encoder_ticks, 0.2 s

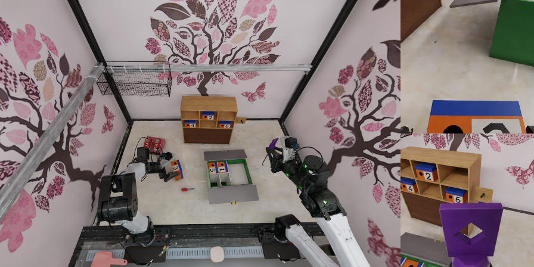R joints 11 35 48 -25 -7 -2, 257 -229 336, 92 31 -21, 32 -95 1, 20. L joints 7 92 43 -17 61 63, 313 195 96, 29 -84 -46, -94 -33 0, 93. Camera -112 77 890, 64 -2 -77, -2 -100 1
2176,2448,2595,1764,1965,2030,20,2123,3095,2539,1852,2740,2761,93

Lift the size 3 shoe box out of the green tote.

2176,2448,2595,1764,1965,2030,15,2029,3058,2659,1594,2437,2739,94
